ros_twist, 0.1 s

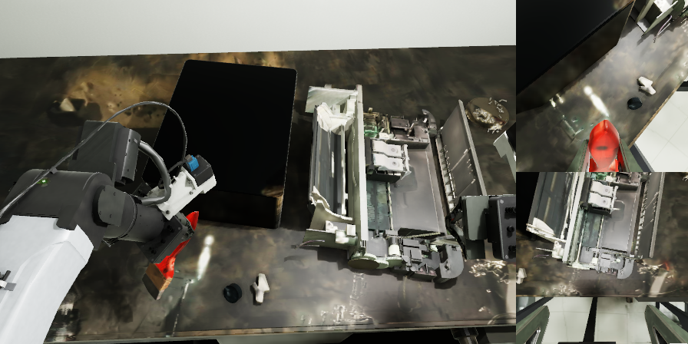R 275 -275 302, 48 0 -88, 0 -100 0, 92. L 332 135 190, 26 -37 -89, -77 -64 4, 26. Camera 100 24 699, 55 -2 -83, -4 -100 0

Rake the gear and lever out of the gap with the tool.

right_twist: {linear: {x: 0.000, y: 0.000, z: 0.000}, angular: {x: 0.00, y: 0.00, z: 0.00}}
right_gripper: {position: 0.092}
left_twist: {linear: {x: 0.010, y: 0.208, z: -0.096}, angular: {x: 0.80, y: 0.54, z: -0.51}}
left_gripper: {position: 0.000}
